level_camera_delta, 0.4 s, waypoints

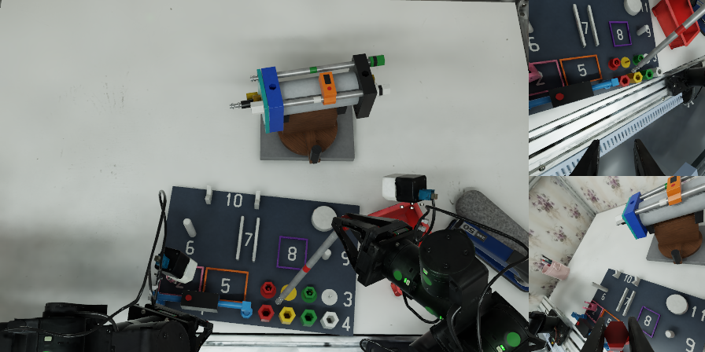R 122 753 205, -63 43 65, 75 56 36, 19. L -89 815 70, 51 82 25, 85 -44 -29, 28. Camera 990, 1 94 34, 100 -1 0

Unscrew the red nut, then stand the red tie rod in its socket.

R406447414539484471481 L500499500500500500499
